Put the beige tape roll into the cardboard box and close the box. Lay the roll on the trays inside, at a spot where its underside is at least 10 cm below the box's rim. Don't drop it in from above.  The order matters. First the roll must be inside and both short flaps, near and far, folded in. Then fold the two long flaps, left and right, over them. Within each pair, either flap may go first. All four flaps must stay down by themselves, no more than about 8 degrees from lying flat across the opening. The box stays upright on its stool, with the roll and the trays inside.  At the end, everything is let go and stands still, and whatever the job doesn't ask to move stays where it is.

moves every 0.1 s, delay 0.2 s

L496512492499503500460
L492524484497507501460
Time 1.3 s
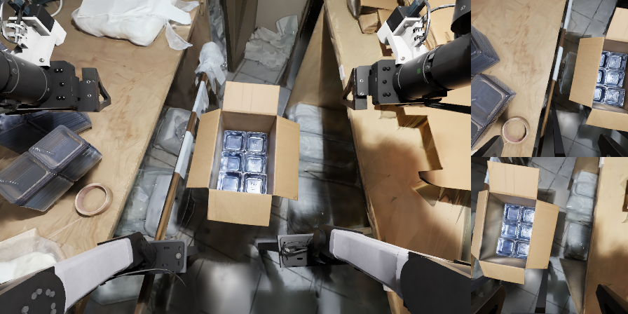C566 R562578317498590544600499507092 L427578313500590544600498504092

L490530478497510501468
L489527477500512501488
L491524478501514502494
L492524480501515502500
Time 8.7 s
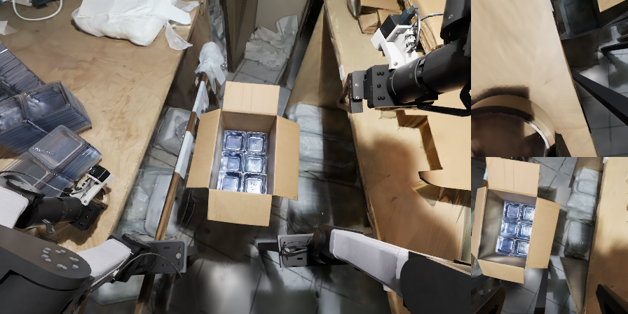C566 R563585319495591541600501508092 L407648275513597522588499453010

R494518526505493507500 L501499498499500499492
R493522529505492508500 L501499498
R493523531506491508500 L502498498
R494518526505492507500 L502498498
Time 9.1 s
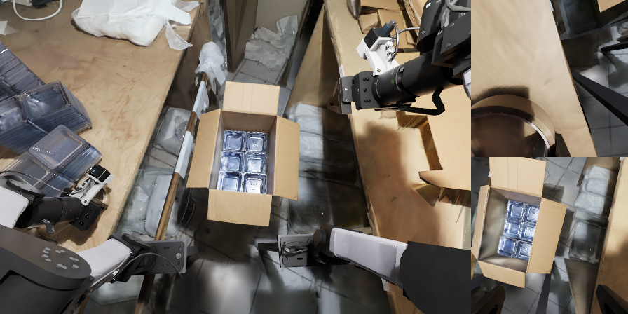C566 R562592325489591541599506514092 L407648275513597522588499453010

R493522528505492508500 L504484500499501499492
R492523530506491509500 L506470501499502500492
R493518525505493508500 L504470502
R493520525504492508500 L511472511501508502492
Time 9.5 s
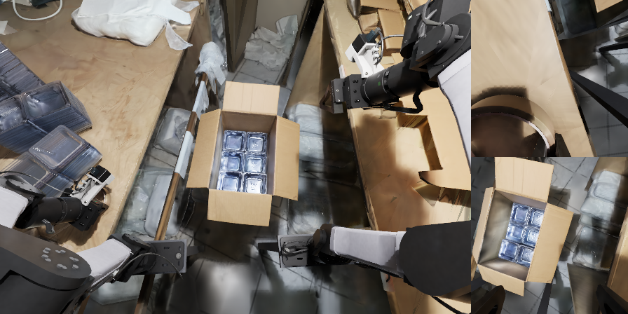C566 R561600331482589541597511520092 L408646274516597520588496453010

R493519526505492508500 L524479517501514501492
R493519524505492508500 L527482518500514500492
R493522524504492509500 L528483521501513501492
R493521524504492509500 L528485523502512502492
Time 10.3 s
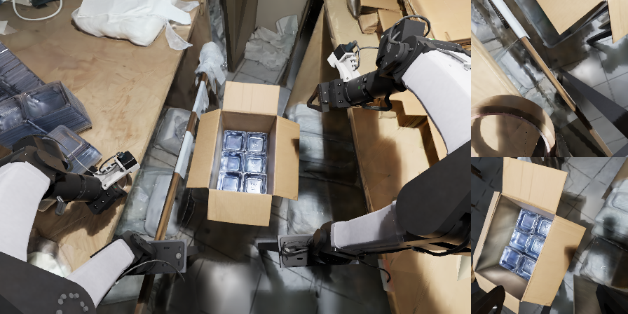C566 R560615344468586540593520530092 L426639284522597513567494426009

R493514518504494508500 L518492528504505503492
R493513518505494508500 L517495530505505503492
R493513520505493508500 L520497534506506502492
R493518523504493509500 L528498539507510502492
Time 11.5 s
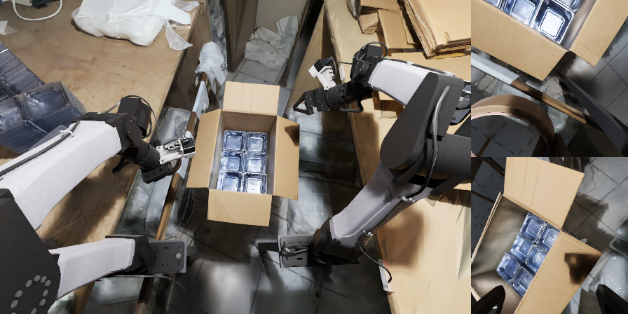C566 R556636356452581534585532542092 L454641300524597501536492407009

R492510520505494508500 L529499535508509499492
R491510519504493509500 L528499536508508499492
R490509521505493509500 L531499537508509499492
R489512525505492510500 L538501542507512499492
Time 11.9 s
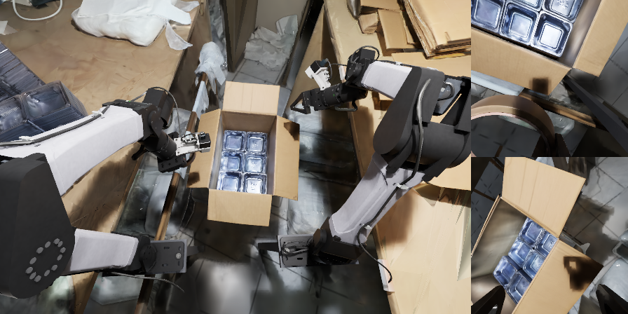C566 R556642361448578533582535546092 L463643306524597498524492403009

R489510517503493509500 L531500534507509498492
R488511516503493509500 L530500533507510498492
R487511517503493510500 L532501533507511498492
R485514520503492511500 L539503538506514498492
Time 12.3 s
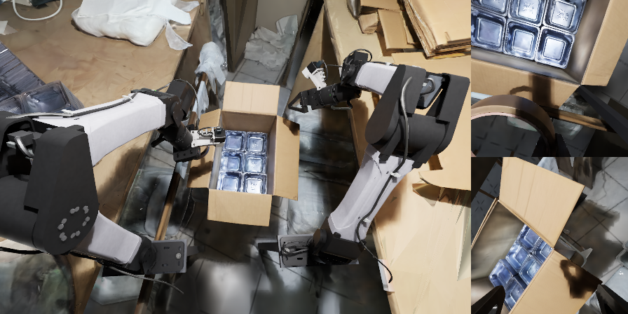C566 R556647367443576532578537550092 L472645313523597496514493401009

R485512514502493510500 L533502529506513498492
R483513512501492510500 L532503527505513498492
R480512513501492511500 L533504528505514498492
R478514517502491511500 L540506533504517498492
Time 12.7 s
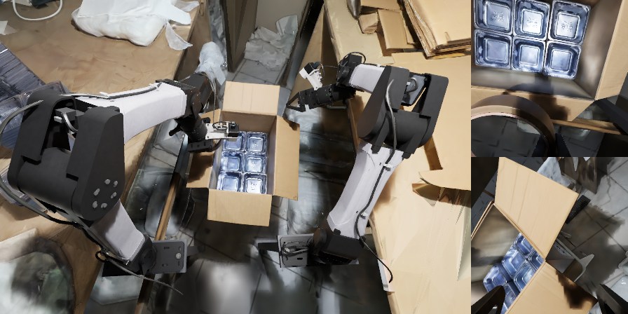C566 R555653373439573532575539554092 L481647321523597495503494400009

R478513508500492511500 L532505523503514498492
R477514506498491511500 L531507519502515498492
R476514507498491512500 L530507518501515498492
R476514510499491512500 L534509522502517498492
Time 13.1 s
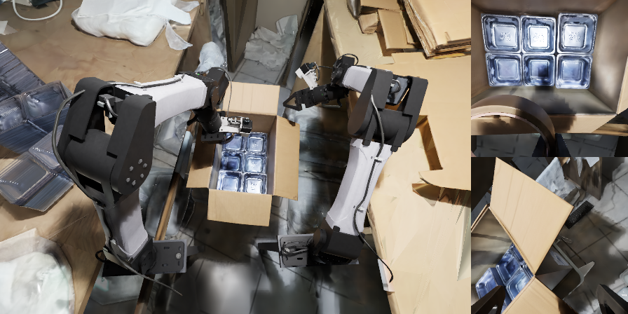C566 R553658378435569530570540559092 L491650328523597494490496401009

R476513503497492511500 L530508516501515498492
R476511500497492511500 L525508510500514498492
R477508499497493511500 L521506509500512498492
R478507500497494510500 L519506510500511498492
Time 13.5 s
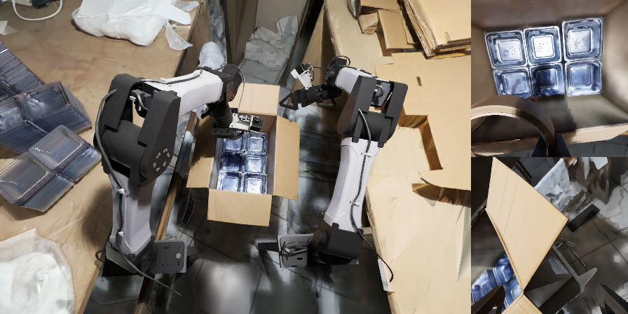C566 R551663383431567528565542563092 L499654335522597492477497403009

R479507498497494510500 L518506507500510498492
R480506496496494510500 L516505505500509498492
R480505495496495509500 L515505504500508498492
R481504494496495509500 L514504504500507498492
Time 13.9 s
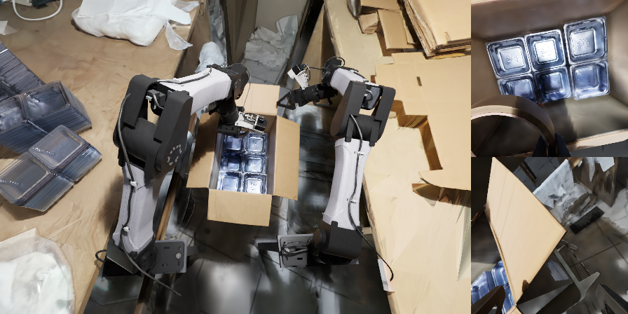C566 R549666386428564526562543566092 L502656338521597490470497405009

R481504494496495509500 L514504505500507498492
R482504496497495509500 L514504504500507498492
R482504494496496509500 L513504503500506498492
R483503491496496509500 L510503501500505498492
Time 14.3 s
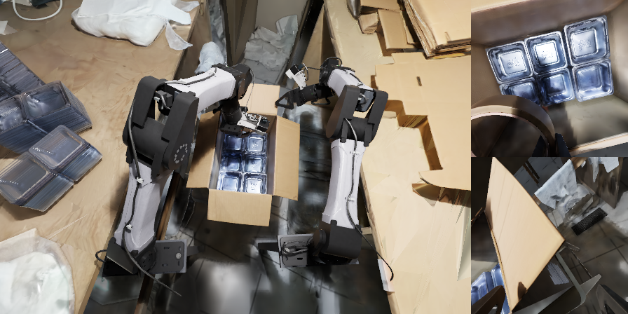C566 R548667388427563525560543567092 L505657339521597490465497406009

R484501490496497508500 L508502500500504498492
R485500491496497508500 L508501501500503498492
R485500492497497507500 L508500501500503498492
R485500492497497507500 L508500501500503498492
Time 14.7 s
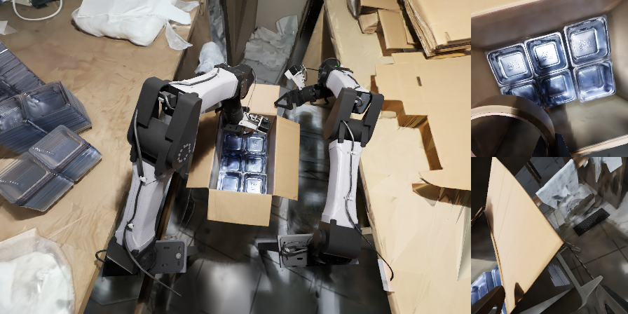C566 R547668388426563524559545567092 L505658339520597489463497407009

R487500493497497506500 L507501500500502498492
R491501495498498505500 L505501499
R497500497498499503500 L503500500
hold
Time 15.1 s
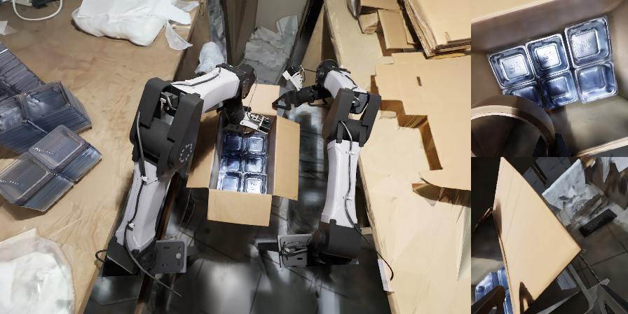C566 R543668386422559520555549567092 L507658339521597489462497408009

R502498501
R502499501
R502500501
R502501501
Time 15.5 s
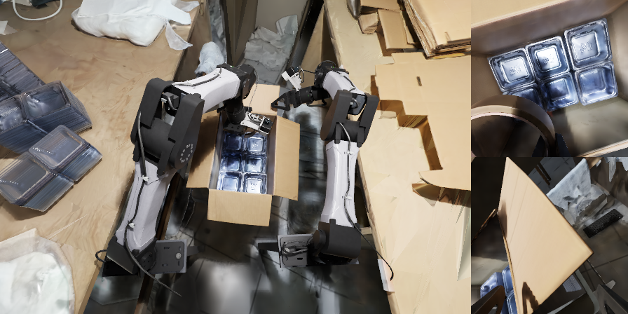C566 R543667385421558519554551567092 L507658339522597488461498408009

R502501501
R502501501
R502501500
R502501500
R502501500
L500515500
L500530501
L500544502
L499541501
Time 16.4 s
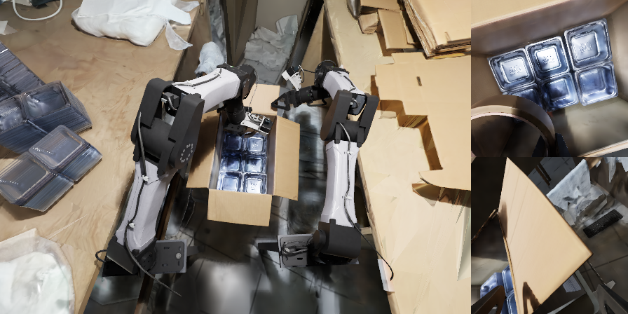C566 R543667386421558520554551567092 L507660340522597488461497408009

L499542500
L501541502
L502546504503500498492
L501540503
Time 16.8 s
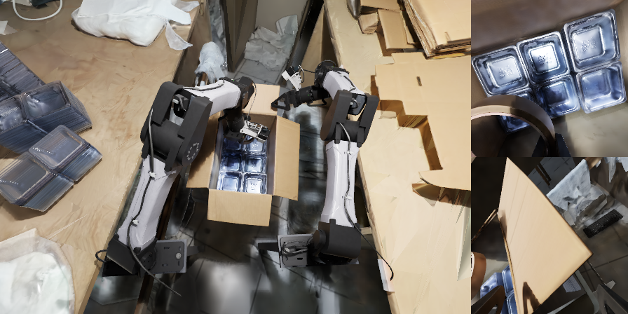C566 R543667386421558520554551567092 L507672339521597486461496408009

L500541501
L501541502
L502546502
L501539501
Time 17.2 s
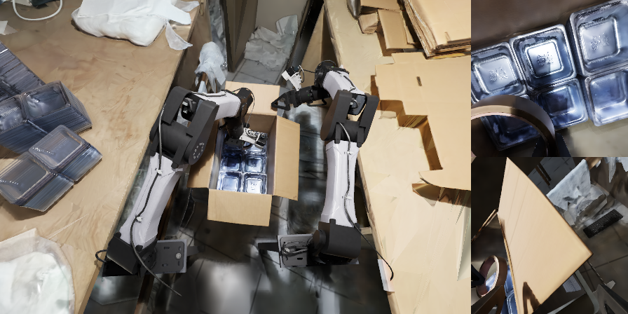C566 R543667386421558520554551567092 L507684339521597487461496408009

L501537501
L502530504503500498492
L503528506504500498492
L503525507504500498492
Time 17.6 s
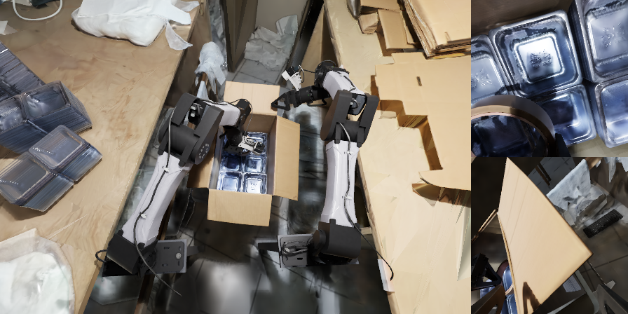C566 R543667386421558520554551567092 L506697338520597485461494408009

L504520508504500498492
L505512509504500498492
L505509509504500498492
L504509508504500498492
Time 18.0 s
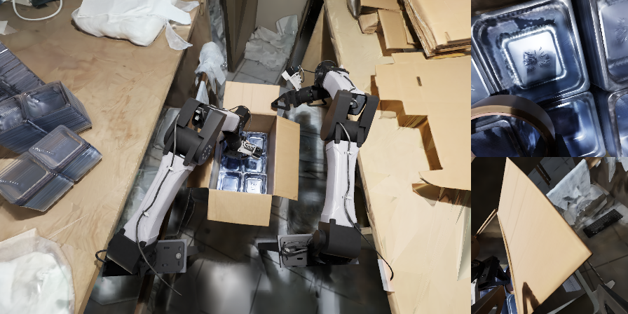C566 R543667386421558519554551567092 L506704337521597485461494408009

L503510507503500499492
L502512505
L502512505
L501511504
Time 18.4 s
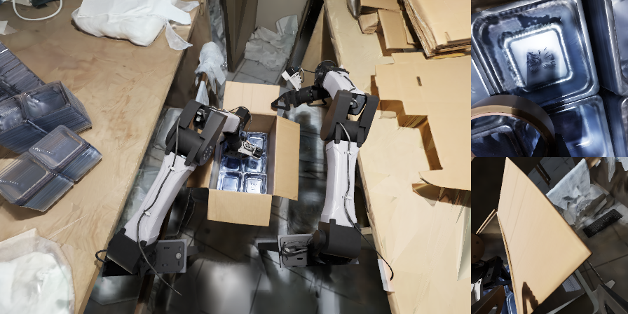C566 R543667386421558519554550567092 L507706338521597486461495408009

L501508505503500499492
L502506505503500499492
L501506504503500499492
L501506504503500499492
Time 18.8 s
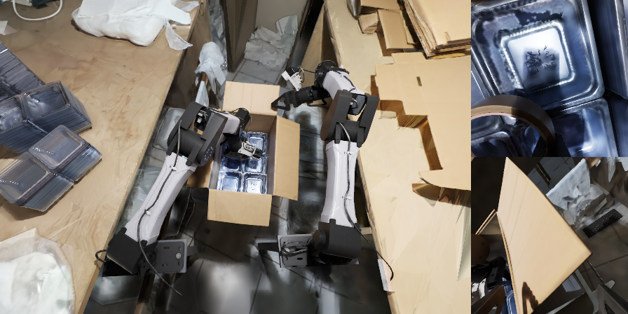C566 R543667386421558519554550567092 L507708338521597486461495408009

L501506504503500499492
L502506504503500499492
L501506503
L499505501
L498504499
L498504498
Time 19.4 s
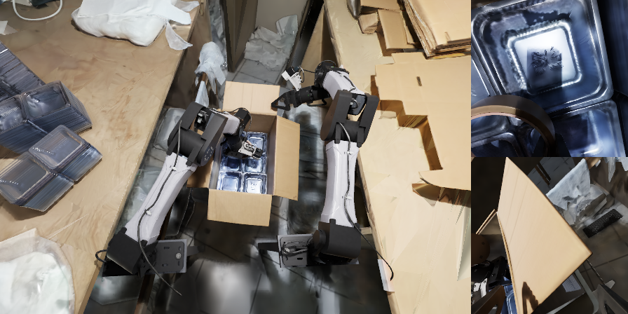C566 R543667386421558519554550567092 L507708340522597488461498408009

L498504497
L497504497
L497504497
L497503497
L498503497
L498503497
L498503497
L498503497499500501520
L498502497499500501520
L497501497499500501515
L498495499
L501475503
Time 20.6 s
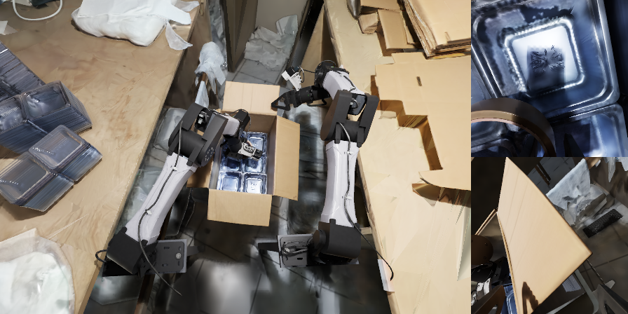C566 R543668386421558519554550567092 L507711338522597488461497408028

L502460503
L502440504
L504421509
L506429513503500498500
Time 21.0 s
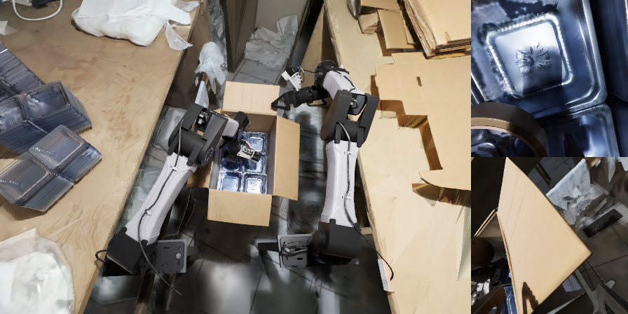C566 R543668386421558519554550567092 L505709336520597485461494408028

L503427509503500498500
L498429499
L492424489
L492416490
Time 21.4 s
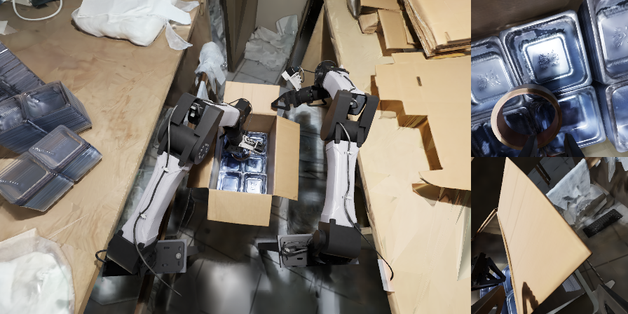C566 R543668386421558519554550567092 L507692338522597488461498408028

L495432495
L497453498
L497474497
L496484495
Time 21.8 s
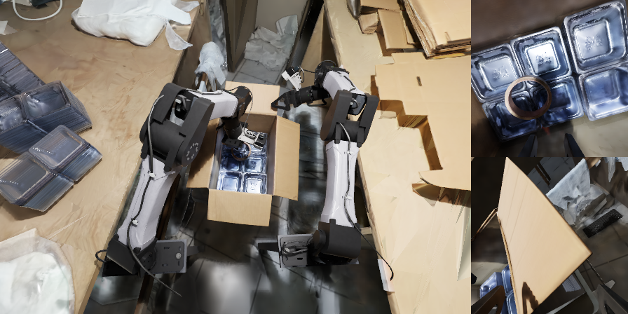C566 R543668386421558519554550567092 L506675338523597490460500408028

L497484497
L497484498
L498484499
L500485502
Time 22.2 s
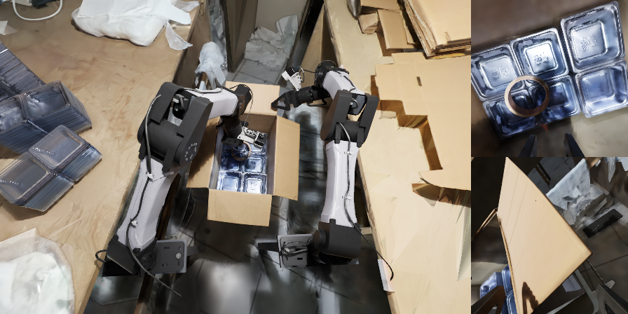C566 R543668386421558519554550567092 L505675336521597487460496408028

L501487503
L501493503
L501498501
hold
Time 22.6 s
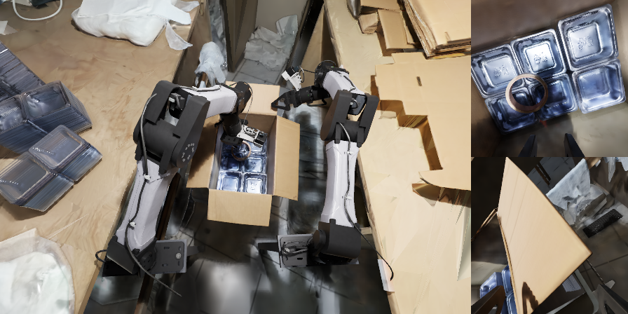C566 R543668386421558519554550567092 L505670336522597488460498408028

hold
hold
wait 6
R494500501 L492495490501498499473
R488500503501500499500 L483488480502497498473
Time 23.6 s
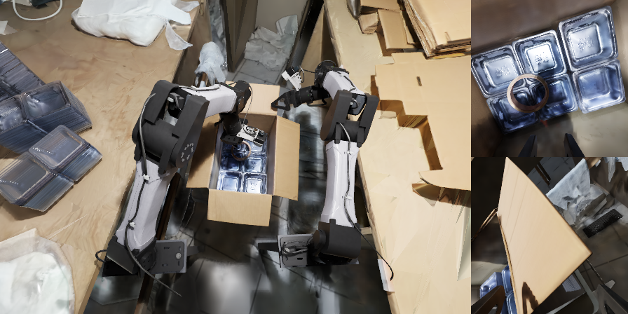C566 R543668386421558519554550567092 L505670336522597488460498408028

R484499504 L477481475504496496490
R479497506502499498500 L479476482508495494500
R476489510504498498500 L480478486509494493500
R477485513505497498500 L480484484509494493500
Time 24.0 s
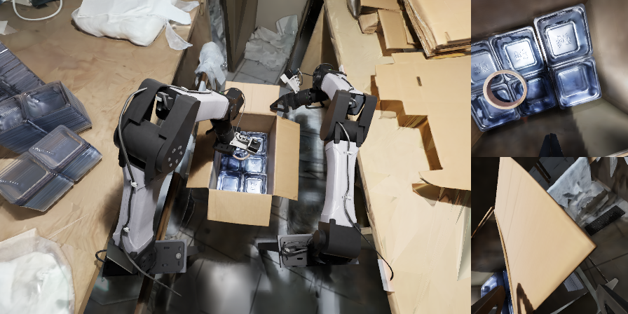C566 R541671384421559517554553565092 L496667325522596486462495407000

R483476508507497495500 L479490482508495494500
R488468504507497492500 L478492481507495494500
R491464497506498490500 L479492483508495494500
R492449499510497489500 L478494482508495494500
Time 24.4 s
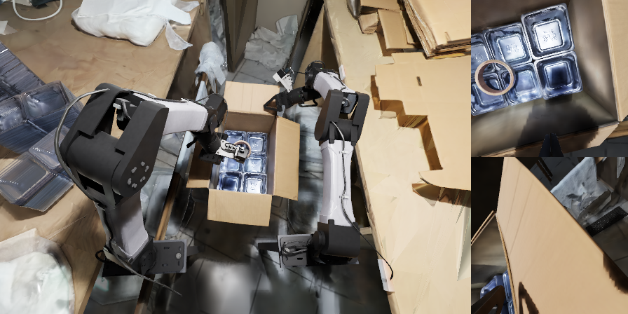C566 R535672383422561514554552566092 L487662314527596491467500406000

R492439500513497490500 L477497482508496494500
R492438501515497490500 L477499481508496494500
R492444496514496490500 L477503481508497493500
R491450493513496490500 L478505481508497493500
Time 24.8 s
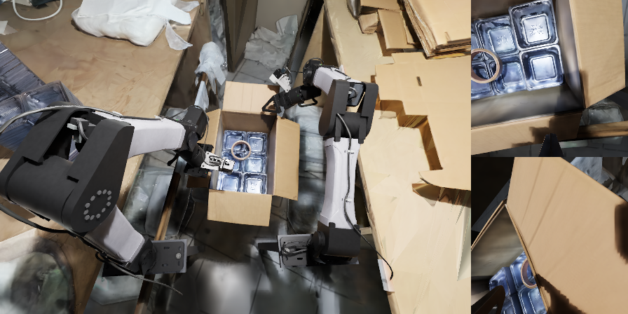C566 R533663378428568513557548567092 L477661304531595495473504404000

R490453490513495490500 L478507482508498493500
R488456487513495489500 L481513483509498492500
R487458485513494489500 L484519483510498491500
R487460483513494489500 L487523484510498490500
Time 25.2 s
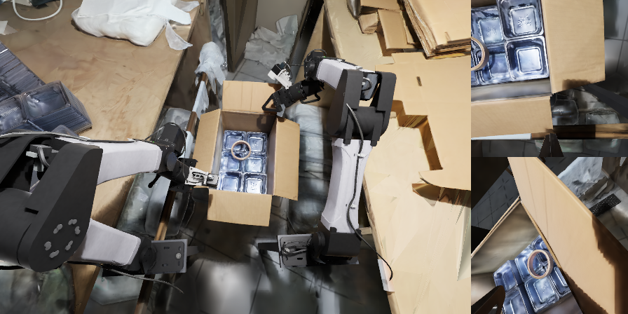C566 R531655372433574513559541570092 L468664294536593500480508402000

R487467480514495489500 L495528491511498488500
R489474477513495489500 L503533499513497486500
R490479479513496490500 L508535503512498486500
R490487481514496490500 L515534511514497485500
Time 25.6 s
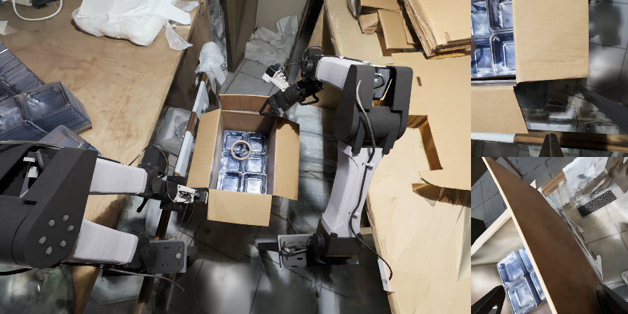C566 R528650361440579512559534574092 L463674284545589503486511402000

R490494478515496489500 L520531523518497484500
R492493485514497490500 L518522526517497486500
R492498489514496490500 L518517528517495484500
R493502493516496489500 L519515531517495481500
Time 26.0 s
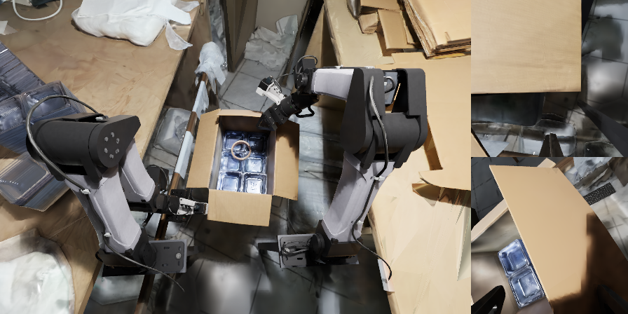C566 R525653348447584510557527577092 L466687279555583506490514401000

R496501495515497490500 L515513524513495484500
R496506495514497490500 L515511522512495481500
R498508498516497489500 L515509522512495478500
R499512496517497488500 L516514518510495474500
